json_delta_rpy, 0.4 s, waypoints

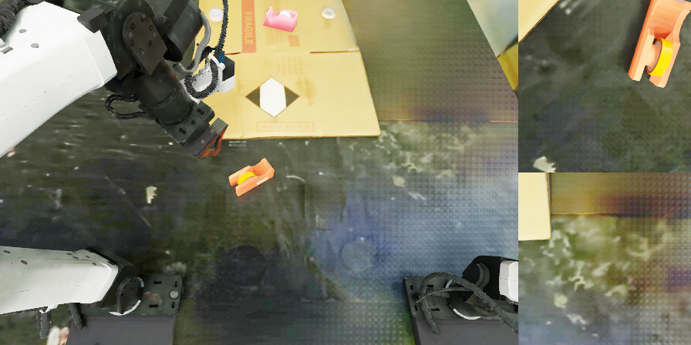R 272 -354 324, 49 -1 -87, 1 -100 1, 94. L 245 180 189, 15 -18 -97, -66 -75 4, 88. Camera -38 75 596, 46 -1 -89, 1 -100 2

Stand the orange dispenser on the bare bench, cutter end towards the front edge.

{"left": {"position": {"x": -7.2, "y": -71.9, "z": -58.6}, "rotation": {"roll": 3.8, "pitch": 2.2, "yaw": -15.6}}}
